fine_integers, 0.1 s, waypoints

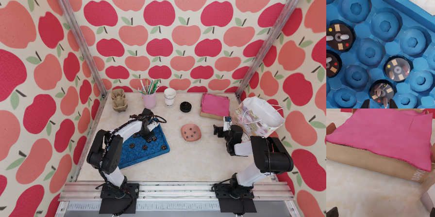R 381 -326 59, 90 -2 -43, 0 -100 6, 93. L 300 172 51, 16 -14 -98, -65 -76 1, 19. Camera -128 80 875, 63 0 -78, 0 -100 0
38135,-32615,5906,26171,528,16492,9320,29957,17160,5105,28559,-10554,3043,1937

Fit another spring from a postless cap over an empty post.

38143,-32616,5926,26166,524,16503,9320,28774,17533,7095,27051,-13064,3349,2272
